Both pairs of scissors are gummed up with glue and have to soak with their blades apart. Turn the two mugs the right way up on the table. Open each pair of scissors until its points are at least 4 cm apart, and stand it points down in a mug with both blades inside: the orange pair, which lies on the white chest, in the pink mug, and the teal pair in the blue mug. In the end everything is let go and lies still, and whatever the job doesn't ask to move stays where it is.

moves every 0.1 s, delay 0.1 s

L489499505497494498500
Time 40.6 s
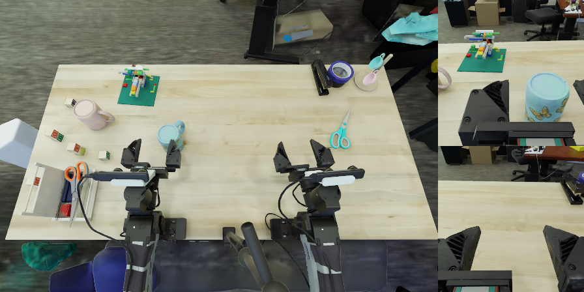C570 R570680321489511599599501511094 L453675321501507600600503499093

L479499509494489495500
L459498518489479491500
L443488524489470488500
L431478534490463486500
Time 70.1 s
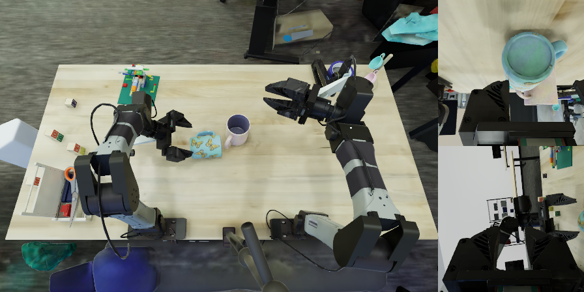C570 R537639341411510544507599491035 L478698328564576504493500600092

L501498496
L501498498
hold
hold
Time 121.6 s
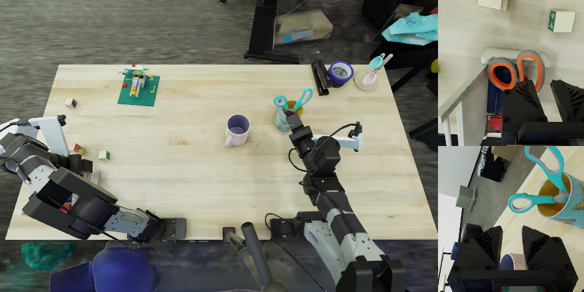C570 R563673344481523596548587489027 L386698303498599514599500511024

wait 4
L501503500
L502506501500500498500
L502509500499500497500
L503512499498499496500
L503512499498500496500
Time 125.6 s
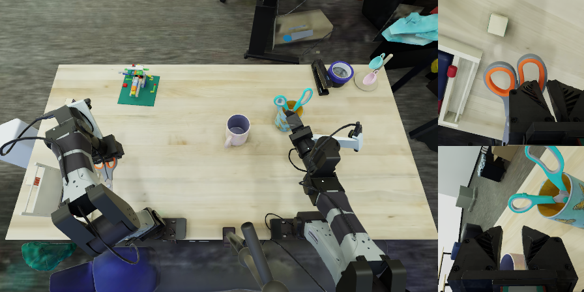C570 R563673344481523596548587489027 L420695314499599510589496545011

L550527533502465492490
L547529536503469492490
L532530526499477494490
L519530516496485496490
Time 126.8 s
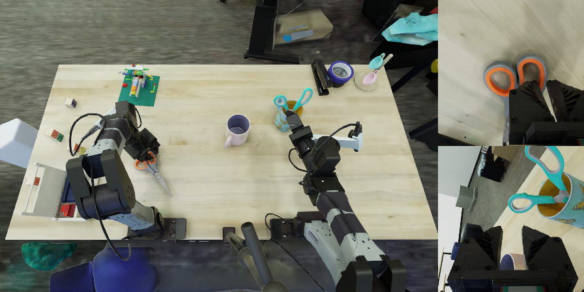C570 R563673344481523596548587489027 L440715322509600500568494573011

L498501497
L498501497497500501490
L498501497497500501490
L498501497
L498501498
L497501499
L497501499
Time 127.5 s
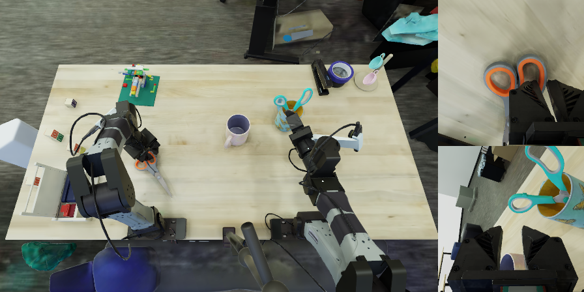C570 R563673344481523596548587489027 L440715322509600499568494573011

L498501499
L498500499
L498500499
L498500499
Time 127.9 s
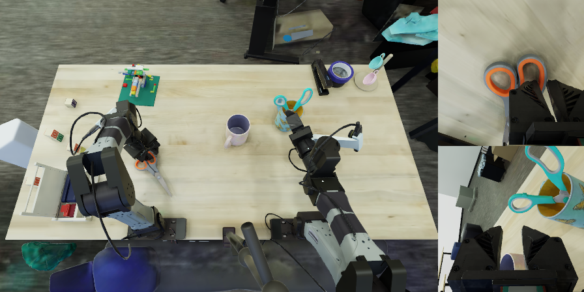C570 R563673344481523596548587489027 L440715322509600498568495573011

hold
hold
hold
hold
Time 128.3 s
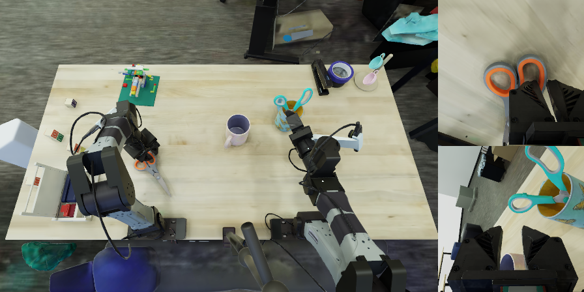C570 R563673344481523596548587489027 L439716322508600497568496573011

L501499500501500498490
L501499500501500496490
L503499501502503496490
L506499502502505495490
L508499503502508496490
L510499504503510496490
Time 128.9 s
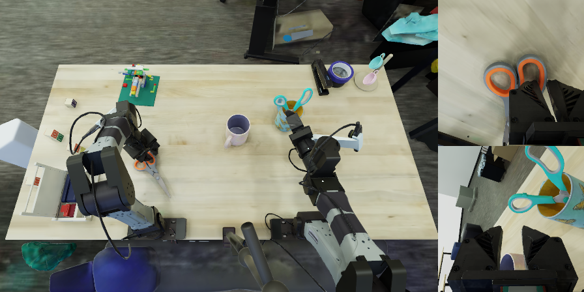C570 R563673344481523596548587489027 L439716322509600497570496572011

L513499505503513496490
L516499507504516496490
L521499507504520496490
L523499508505522496490
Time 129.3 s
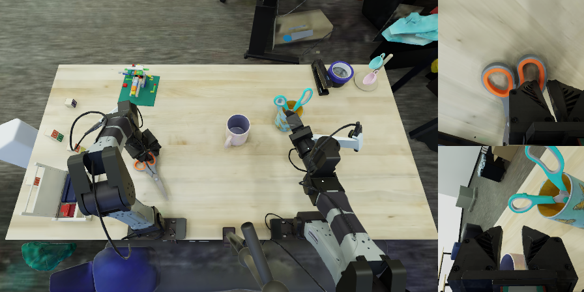C570 R563673344481523596548587489027 L441716321509600496577496564011

L524500507504523495490
L525500505504524494490
L526500504503524494490
L526500503503524493490
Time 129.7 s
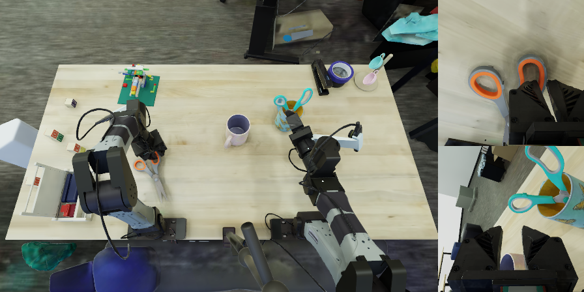C570 R563673344481523596548587489027 L446715322508600495589495546011

L525500502503522493490
L524500502503520493490
L522500502503517492490
L521500502502515492490
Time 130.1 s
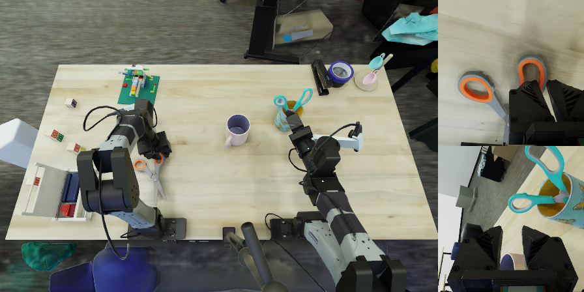C570 R563673344481523596548587489027 L451715321508599493596494528011

L519500502502513492490
L519500503502512492490
L517491508507509492490
L515482513511507493490
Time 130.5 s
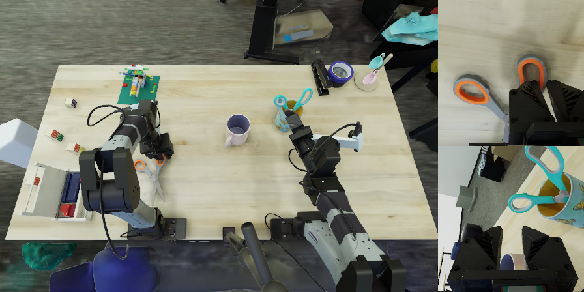C570 R563673344481523596548587489027 L453715320508599491598493517011

L513472516515505493490
L511464519519503495490
L508470515515503496490
L507480511511502497490
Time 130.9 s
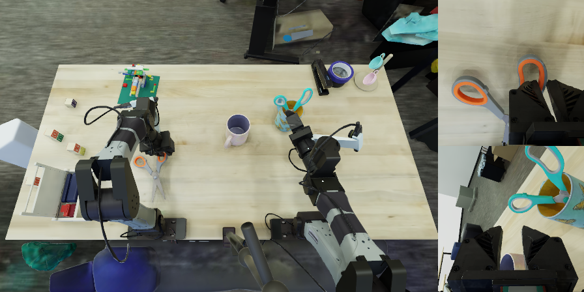C570 R563673344481522596548587489027 L455708323511599503598488513011

L507491506506502497490
L506494505504502497490
L506494505504502497490
L506494505504502497490
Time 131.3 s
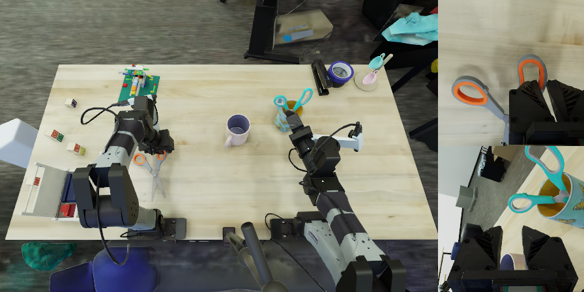C570 R563673344481522596548587489027 L455707324512599504598488513011

L505494505504501498490
L504494505504501498490
L502496504503501499490
L501498502
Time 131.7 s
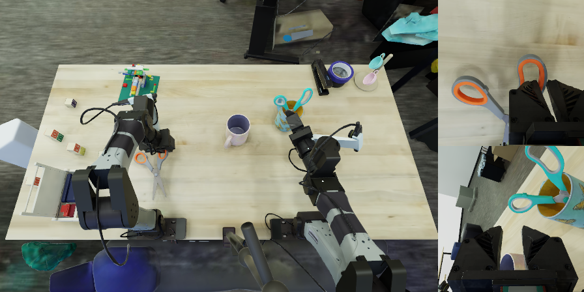C570 R563673344481522596548587489027 L456706325514599507598485511011

hold
hold
hold
L500489502505500501490
L499477505510500501490
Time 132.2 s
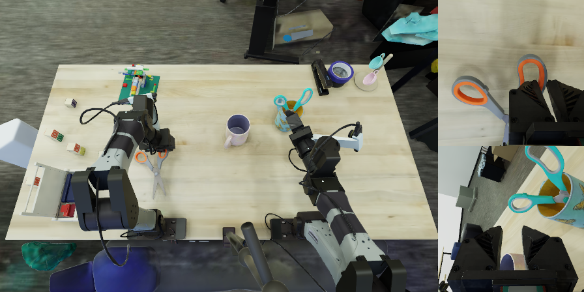C570 R563673344481522596548587489027 L456706325514599508598485510011

L510461509516505507490
L520450513519510513490
L539448515519516517490
L548447518519518518490
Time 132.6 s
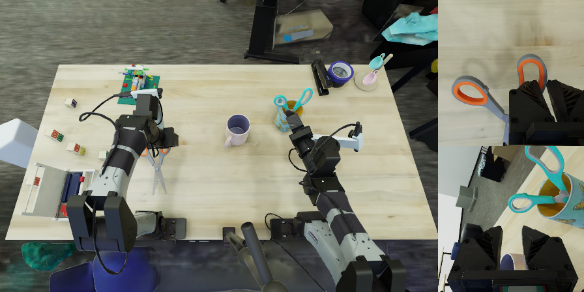C570 R563673344481522596548587489027 L463694327511597523599490497011

L552449519520517514490
L552450518520516509490
L550449519521515504490
L552446523522515501490
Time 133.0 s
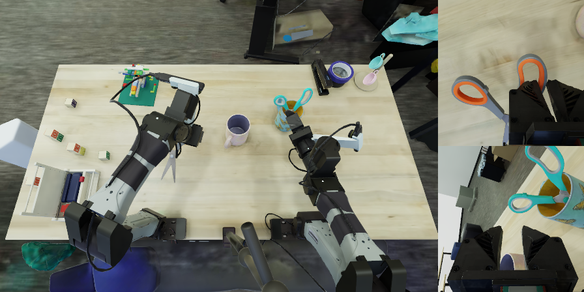C570 R563673344481522596548587489027 L485679330510592538595503469011

L555444526523516498490
L560442530525518496490
L564443532525518494490
L568444532525519493490
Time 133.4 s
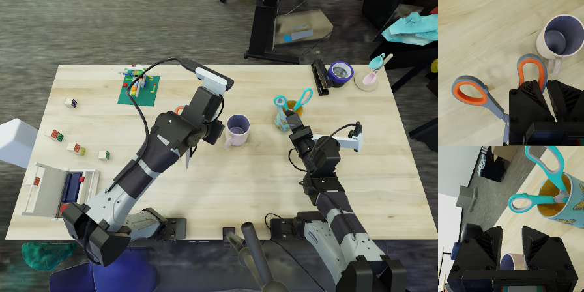C570 R563673344481522596548587489027 L506662333525581553585508448011

L571443532526518491490
L574440532526518489490
L577439531526518485490
L580438530525519483490
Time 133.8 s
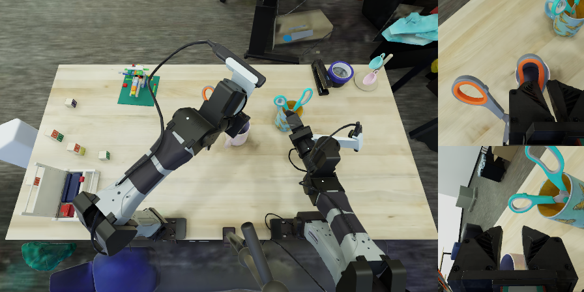C570 R563673344481522596548587489027 L524652337540570559575513435011

L575451528521518483490
L570461526518517485490
L552482523512511490490
L537498522507506495490
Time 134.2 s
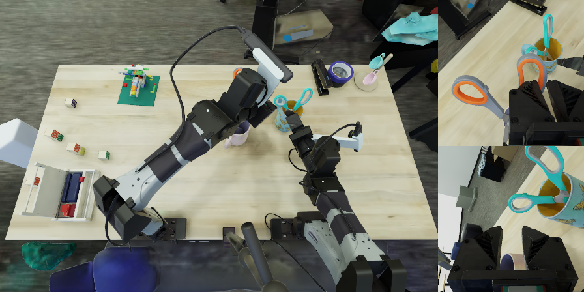C570 R563673344481522596548587489027 L545645343558557558563515423011

L525502519504503497490
L520501518504501497490
L516492515505500495490
L513484514506500494490
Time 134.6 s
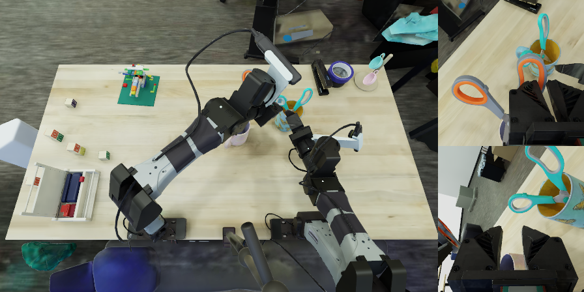C570 R563673344481522596548587489027 L549651345558560555560515421011

L512480513507500494490
L512481513507500494490
L511481513507500494490
L511481513507500494490
L510482512506500494490
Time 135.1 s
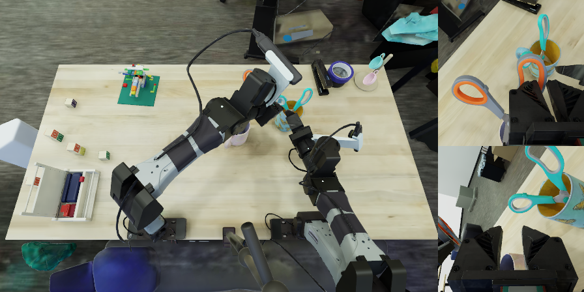C570 R563673344481522596548587489027 L550650346559559556560515421011

L507486509505499495490
L504492506503499497490
L501497503
hold
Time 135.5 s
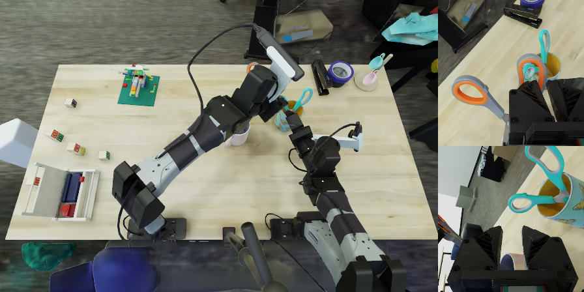C570 R563673344481522596548587489027 L552647348561553558561516422011

L499502500
L499502500
L499502500
L499502500
L499502500
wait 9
L502510499498500502490
L504519499496500503490
L507526501495500504490
L509529501495500504490
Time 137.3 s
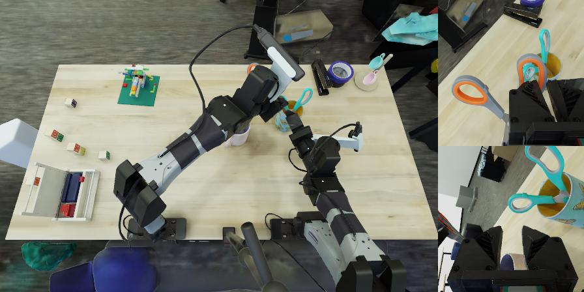C570 R563673344481522596548587489027 L553649348560555558561516422011

L503521500501500497490
L497511499506499490490
L487504493512498483490
L481488489517498477490
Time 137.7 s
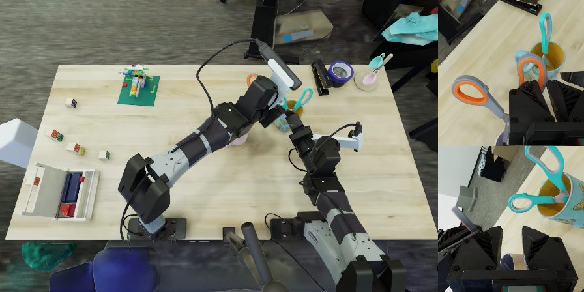C570 R563673344481522596548587489027 L553663348559558556561514422011

L478473487521498472490
L478463489523498470490
L479470492520498472490
L479482492516498477490
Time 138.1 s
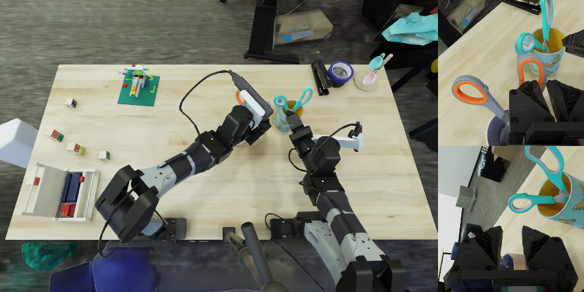C570 R563673344481522596548587489027 L544671342565542563565512425011

L485491495511499483490
L490494497506500488490
L495490498504500492490
L497491498503501494490
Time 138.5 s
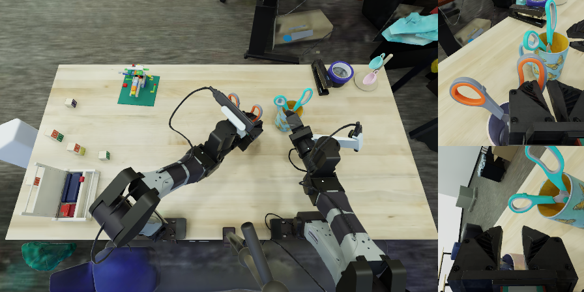C570 R563673344481522596548587489027 L539673340568528568568509427011

L498493497502501496490
L498495497502501497490
L497496497
L497497497
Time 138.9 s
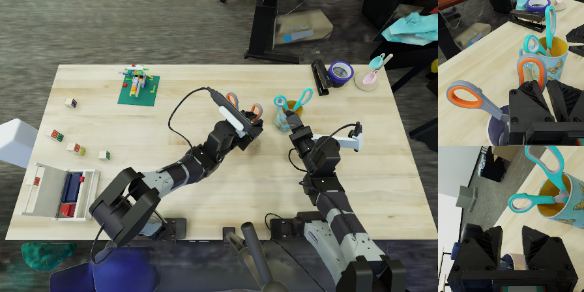C570 R563673344481522596548587489027 L540672340569526568568509427011

L497497497
L498496498
L499495498
L500495498
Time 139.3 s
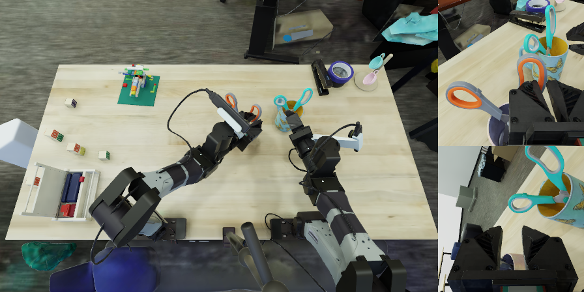C570 R563673344481522596548587489027 L539672340569526568568508427011

L500496499
L500498499
hold
hold
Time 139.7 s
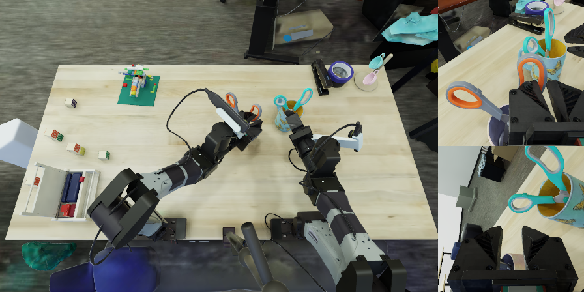C570 R563673344481522596548587489027 L539671340570524568568508427011

hold
L500501500500500500514
L500501499
hold
L501504498499500501492
L501506498
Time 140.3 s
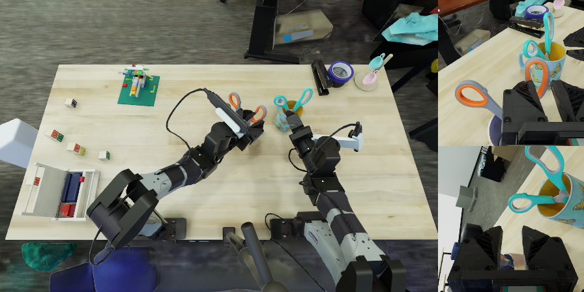C570 R563673344481522596548587489027 L539669340570522568568508427022

L500507498498500502504
L499507499498499502506
L499507499
L499507499
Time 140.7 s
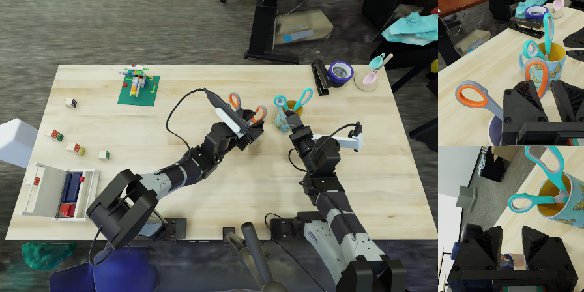C570 R563673344481522596548587489027 L539669340570522568568508427022

L499508499
L500508499
L496506495
L491504491
L484500485
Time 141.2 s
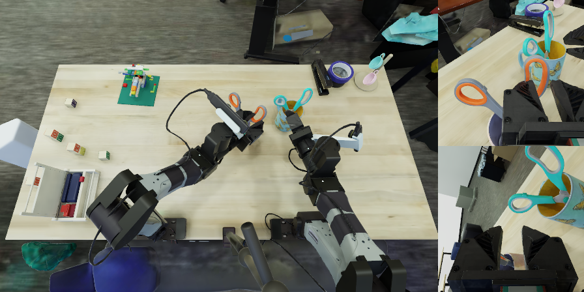C570 R563673344481522596548587489027 L538670339570524568568508427022

L480495481
L475491477
L472492474
L475495478
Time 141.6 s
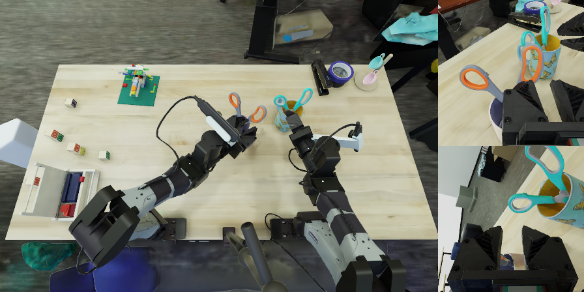C570 R563673344481522596548587489027 L531668332570523568568508427022

L481499483
L490505492498500502500
L495511497497500503500
L498512500497500503500
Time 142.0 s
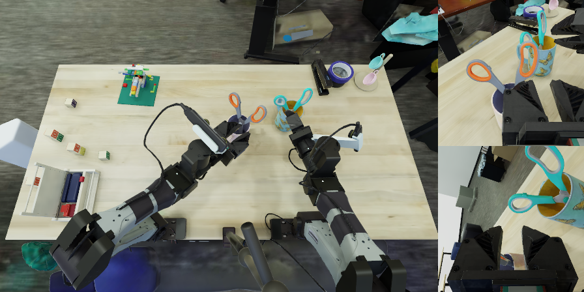C570 R563673344481522596548587489027 L526664326570522568568508427022

L499509500498500502500
L500506501
L500505501
L500504501
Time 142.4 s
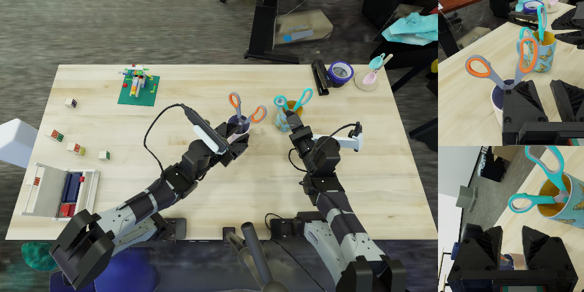C570 R563673344481522596548587489027 L526666326570523568568508427022

L501504501
L501504501
L500503501
hold
hold
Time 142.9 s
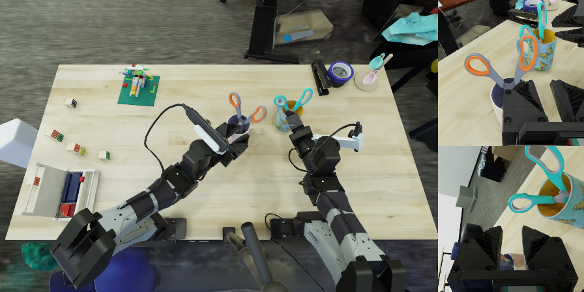C570 R563673344481522596548587489027 L526667326570524568568508427022

hold
hold
hold
hold
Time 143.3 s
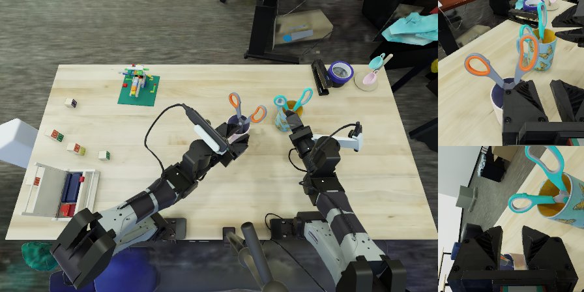C570 R563673344481522596548587489027 L526667326570524568568508427022

hold
hold
hold
hold
